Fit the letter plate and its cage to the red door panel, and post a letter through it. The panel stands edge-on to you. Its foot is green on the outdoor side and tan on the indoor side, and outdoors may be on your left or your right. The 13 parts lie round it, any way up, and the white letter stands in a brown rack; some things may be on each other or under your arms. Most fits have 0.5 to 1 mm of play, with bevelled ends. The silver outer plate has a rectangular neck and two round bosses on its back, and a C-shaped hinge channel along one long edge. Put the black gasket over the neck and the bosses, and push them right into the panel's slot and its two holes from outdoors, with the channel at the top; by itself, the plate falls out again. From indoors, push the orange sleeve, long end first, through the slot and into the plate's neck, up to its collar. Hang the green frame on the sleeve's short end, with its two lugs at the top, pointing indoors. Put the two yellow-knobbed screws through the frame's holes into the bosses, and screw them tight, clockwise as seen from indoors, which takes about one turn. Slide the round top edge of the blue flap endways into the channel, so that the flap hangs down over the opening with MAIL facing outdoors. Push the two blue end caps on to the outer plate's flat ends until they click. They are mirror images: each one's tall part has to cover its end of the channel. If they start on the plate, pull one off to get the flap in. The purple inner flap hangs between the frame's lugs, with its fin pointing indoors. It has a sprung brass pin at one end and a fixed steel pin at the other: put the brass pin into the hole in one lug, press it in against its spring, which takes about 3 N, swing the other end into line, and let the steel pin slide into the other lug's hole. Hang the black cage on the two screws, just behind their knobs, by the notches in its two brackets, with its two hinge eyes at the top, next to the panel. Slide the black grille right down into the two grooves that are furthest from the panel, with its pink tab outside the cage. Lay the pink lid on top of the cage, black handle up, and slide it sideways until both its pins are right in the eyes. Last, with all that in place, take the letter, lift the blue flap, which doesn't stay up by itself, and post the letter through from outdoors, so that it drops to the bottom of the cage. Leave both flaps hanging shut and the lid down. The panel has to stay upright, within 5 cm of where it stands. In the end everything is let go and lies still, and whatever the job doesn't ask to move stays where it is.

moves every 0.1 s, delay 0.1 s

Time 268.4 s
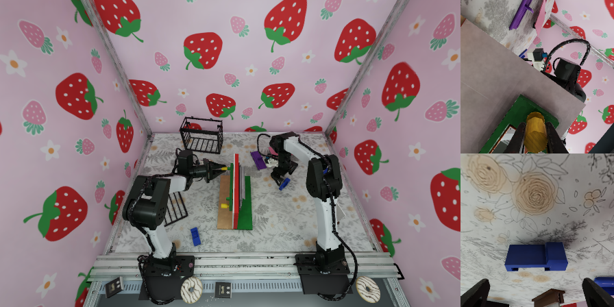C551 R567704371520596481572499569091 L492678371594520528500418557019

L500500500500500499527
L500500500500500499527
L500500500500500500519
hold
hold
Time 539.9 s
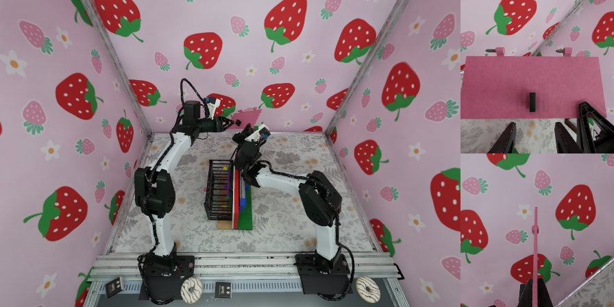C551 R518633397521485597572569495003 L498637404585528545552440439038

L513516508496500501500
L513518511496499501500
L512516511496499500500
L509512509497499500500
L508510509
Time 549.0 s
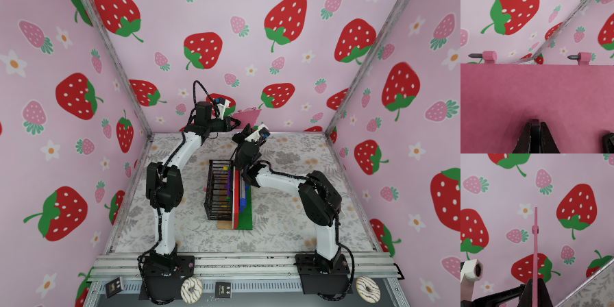C551 R517633397521485597573569495007 L507643410584528546553439441008

R501501500499500500519
R501504501 L501492501504501498493
R500506501497501498500 L501488503506501498493
R500506500497501497500 L502486503506501498493
R498507491497501497500 L502486503506501498493
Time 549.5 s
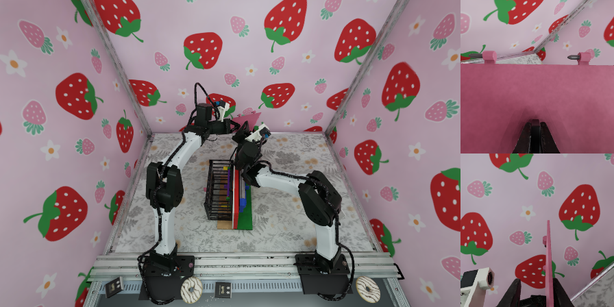C551 R517632397520483596571570498030 L507646408584533544554437445008

R497509483497501497500 L502486503506501497493
R493513470494501495500 L502486503506501497493
R490517459491501492500 L502486504507501498493
R492515465490501492500 L502485504507501498493
R497517472487502487500 L502486505507500498493
R500520479482502482500 L501486505507500498493
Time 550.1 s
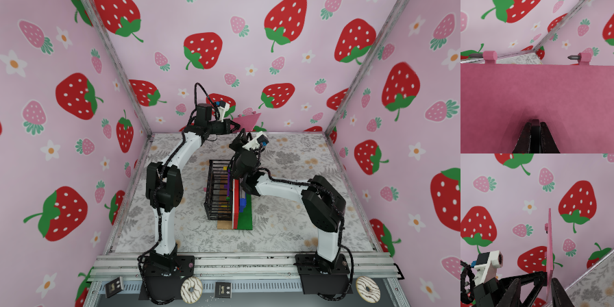C551 R513632386517485597571570498030 L507647408584533543553436444008

R508530482478503476500 L502485506507500498493
R512536482475504472500 L501485506507500497493
R517541481475504470500 L502485506507500497493
R521543480475504468500 L502484506507500497493
R527544480475504467514 L502484506507500497493
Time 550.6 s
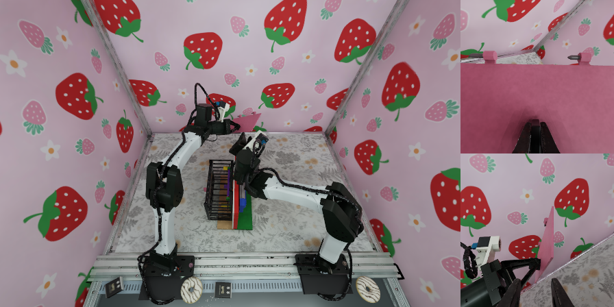C551 R514632379514499599583555489030 L507647408584533543553436444008

R532542479475503467514 L502484506507500497493
R536541479476503467508 L502484506507500497493
R540541478476502467500 L502484506507500497493
R544542479476502467500 L502485506507500497493
R546542479475502468500 L502485505507500498493
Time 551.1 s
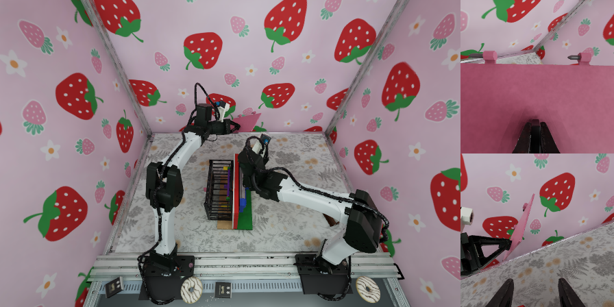C551 R523638372514517598595525482044 L507646408584532543553437444008

R551541480475502468500 L502487504506500498493
R555541480474502468500 L502489503505500498493
R557541478474502469500 L499490498506501501493
R558541477473502469500 L496491492506502504493
R545537481478502474500 L496492492506501504493
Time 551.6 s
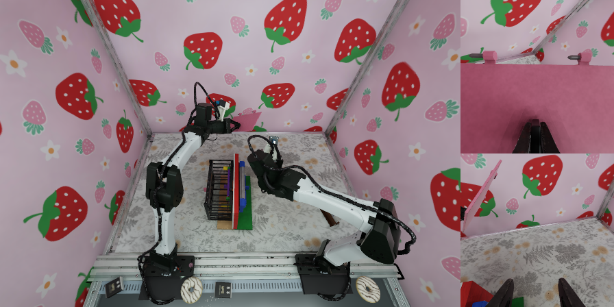C551 R539644367519535592598498480044 L507645408584532543553439441008

R545536481478501474500 L492493480507503508493
R548536479476501474500 L487494470509505513493
R544532481479501477500 L488494472508505512493
R547531479478501478500 L486496468509507514493
R549533476476500478500 L485503464509509516493
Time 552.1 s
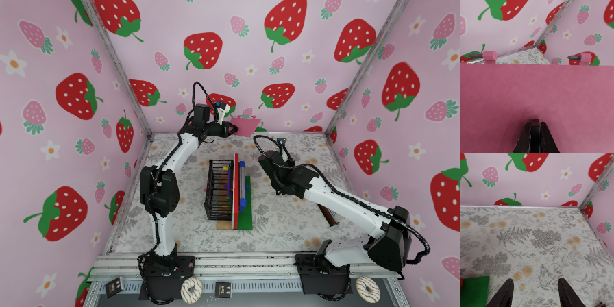C551 R550649364524546585597481483044 L504644401583537542556448435008

R544531478478501479500 L487509469506508515493
R546531476476501479500 L485510465507509516493
R547532474474500479500 L483510463508511517493
R543529476477500481500 L484510467506509514493
R545529472475500482500 L483508465506511515493
